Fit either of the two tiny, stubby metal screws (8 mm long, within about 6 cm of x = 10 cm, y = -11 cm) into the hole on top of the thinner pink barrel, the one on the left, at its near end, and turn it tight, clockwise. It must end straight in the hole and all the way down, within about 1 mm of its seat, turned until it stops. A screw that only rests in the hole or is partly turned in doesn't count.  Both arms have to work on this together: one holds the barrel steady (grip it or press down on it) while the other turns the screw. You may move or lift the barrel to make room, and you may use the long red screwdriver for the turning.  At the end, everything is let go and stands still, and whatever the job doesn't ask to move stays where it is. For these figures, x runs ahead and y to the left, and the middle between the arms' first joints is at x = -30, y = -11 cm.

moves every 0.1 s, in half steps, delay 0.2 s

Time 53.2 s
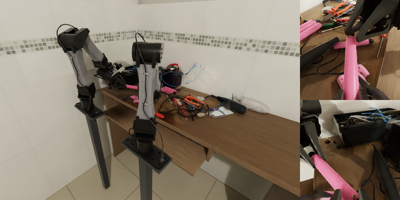C529 R485596470452527584588506548024 L466600475588539473471499404019

R502496524470514481500 L460510544503482508490
R500490526468514479500 L461516540503480508490
R493476537468514477500 L456528544501472510490
R494468541468514475500 L454538550501468510490
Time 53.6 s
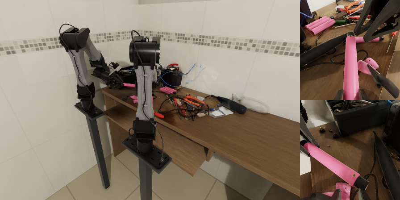C529 R484600473458545579590509542024 L460601482591539483482499402019

R497484532464516475500 L464566541501474510490
R498506526458516476500 L471590535499478510490
R505520512464514481500 L480580526501484510490
R505526510462514481500 L486566521507490511490
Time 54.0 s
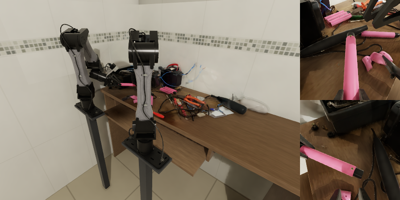C529 R480596481469563571593505536024 L454607488592539497498497400019

R503522512462516481500 L488554523511494511490
R494514527460516480500 L488550519509494511490
R492514525460518480500 L489546511505496510490
R494520519456518480500 L489538509505496510490
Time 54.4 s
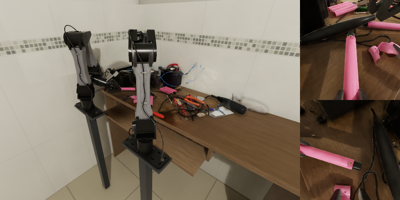C529 R479601483479580557595504530024 L453614490592539500501497400019

R499526512454520478500 L491538509505496510490
R499530510452520478500 L491538507503496510490
R500530504452518478500 L490536505503496510490
R503520494464514483500 L490530505503498510490
